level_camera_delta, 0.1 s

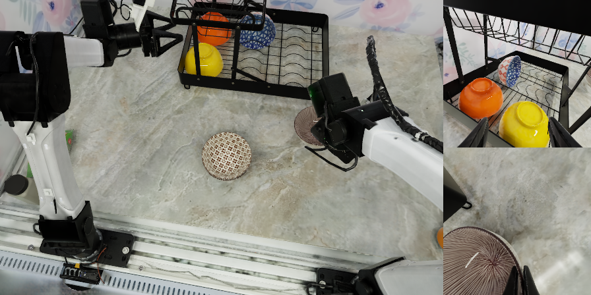R 265 620 312, 31 87 38, 67 8 -74, 6. L -125 573 600, 95 13 30, 32 -16 -94, 63. Camera 718, 0 91 42, 100 0 0

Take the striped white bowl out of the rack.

R486512495510507514494 L500500500500500500501
